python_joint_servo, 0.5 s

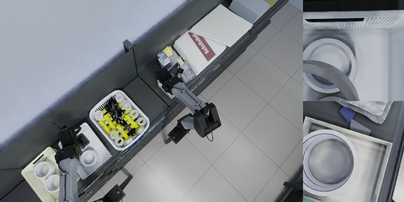R joints -11 73 48 -52 26 60, 225 -430 109, 11 -47 -87, -97 -26 2, 36. L joints -23 93 70 -48 -7 -19, 341 186 124, 36 -1 -93, -4 -100 0, 9. Camera 23 -47 1083, 22 -21 -95, -68 -73 0
right.servo_j([-0.195, 1.282, 0.842, -0.899, 0.462, 1.055])
right.gripper.move(0.036)
left.servo_j([-0.405, 1.615, 1.222, -0.832, -0.126, -0.339])
left.gripper.move(0.009)

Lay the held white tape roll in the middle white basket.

right.servo_j([-0.280, 1.343, 0.779, -0.746, 0.446, 0.964])
left.servo_j([-0.390, 1.675, 1.175, -0.715, -0.118, -0.325])
left.gripper.move(0.000)
